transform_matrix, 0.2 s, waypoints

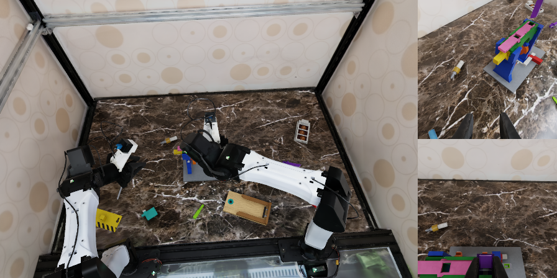R 336 9 246, 86 -3 -51, -2 -100 3, 12. L 279 252 201, 57 -64 -52, -74 -67 1, 28. Camera -113 46 927, 54 -4 -84, -7 -100 0
right matrix: 0.506 -0.022 0.862 0.336 0.012 -0.999 -0.032 0.009 0.862 0.026 -0.505 0.246; gripper: 0.012
left matrix: 0.349 -0.744 0.571 0.279 -0.380 -0.669 -0.639 0.252 0.857 0.006 -0.516 0.201; gripper: 0.028

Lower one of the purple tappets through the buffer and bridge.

right matrix: 0.506 -0.017 0.863 0.336 0.008 -1.000 -0.025 0.009 0.863 0.020 -0.505 0.240; gripper: 0.000
left matrix: 0.346 -0.744 0.571 0.279 -0.381 -0.668 -0.639 0.252 0.857 0.004 -0.515 0.201
